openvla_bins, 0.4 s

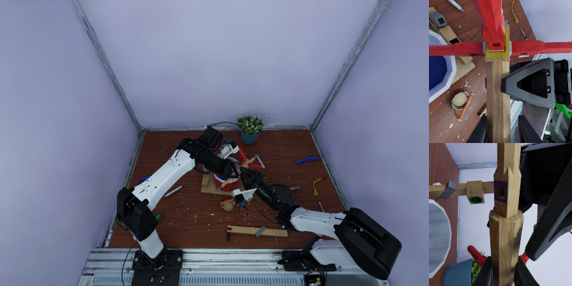R 113 115 751, -68 -63 39, 10 -60 -79, 24. L 76 127 726, 72 50 48, 54 4 -84, 35. Camera 895, -3 -64 -77

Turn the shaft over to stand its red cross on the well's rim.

128 128 128 128 128 128 0 129 128 128 128 128 128 94
